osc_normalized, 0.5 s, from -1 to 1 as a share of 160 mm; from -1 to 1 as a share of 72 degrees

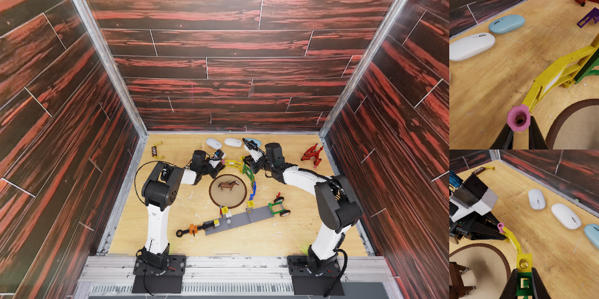R 432 -55 143, 56 65 -51, 75 -66 -1, 17. L 461 66 45, 51 -70 -50, -81 -59 0, 14. Camera -114 51 911, 62 0 -78, 0 -100 0

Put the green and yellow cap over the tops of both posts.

[-0.019, -0.012, -0.100, -0.007, 0.015, -0.002, 0.98, 0.000, 0.000, 0.000, 0.000, 0.000, 0.000, 1.00]
